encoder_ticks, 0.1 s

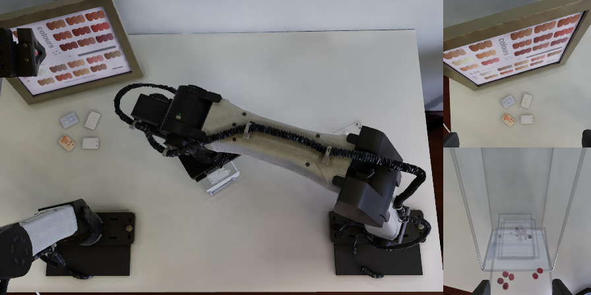R joints 68 118 106 -85 -4 36, 125 32 120, -11 -9 -99, 52 -85 2, 47. L joints 12 78 97 -84 7 12, 278 350 296, 44 -3 -90, -3 -100 1, 93. Camera 2 0 851, 20 2 -98, -1 -100 -3
2820,3388,3252,1077,2000,2462,47,2187,2934,3154,1092,2125,2188,93

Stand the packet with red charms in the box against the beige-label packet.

2803,3446,3255,1087,1958,2443,41,2187,2934,3154,1092,2125,2188,94
